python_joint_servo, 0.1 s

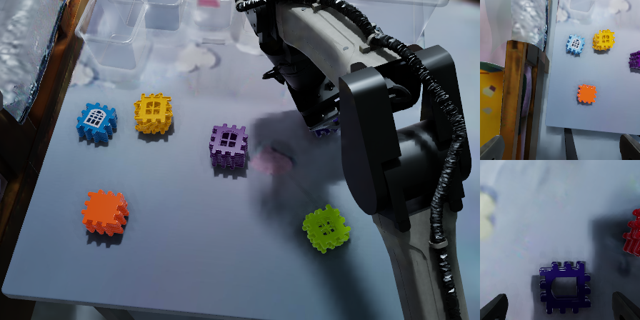R joints 21 137 116 -70 25 93, 455 -134 52, 13 -41 -90, -95 -31 0, 86. L joints 13 77 98 -85 6 11, 272 274 315, 45 0 -89, 0 -100 0, 94. Camera -31 -20 733, 49 2 -87, 0 -100 -2
right.servo_j([0.362, 2.399, 2.027, -1.226, 0.444, 1.619])
right.gripper.move(0.086)
left.servo_j([0.223, 1.343, 1.711, -1.480, 0.103, 0.199])
left.gripper.move(0.094)

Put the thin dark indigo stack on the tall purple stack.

right.servo_j([0.361, 2.396, 2.026, -1.230, 0.447, 1.619])
